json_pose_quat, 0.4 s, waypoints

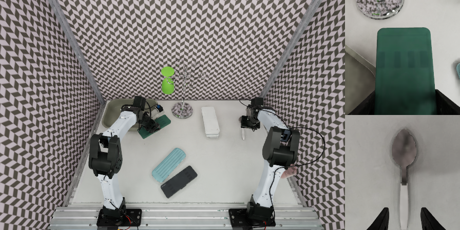R 480 -396 58, 31 -7 -95, -19 -98 1, 43. L 448 160 118, 31 -46 -83, -80 -60 3, 72. Camera -117 57 897, 63 0 -77, 0 -100 0
{"right": {"position": [0.480, -0.396, 0.058], "rotation": [0.020, 0.982, -0.092, 0.162], "gripper": 0.043}, "left": {"position": [0.448, 0.160, 0.118], "rotation": [0.142, 0.857, -0.426, 0.254], "gripper": 0.072}}

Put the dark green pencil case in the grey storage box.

{"right": {"gripper": 0.042}, "left": {"position": [0.515, 0.196, 0.127], "rotation": [0.082, 0.928, -0.235, 0.278], "gripper": 0.030}}
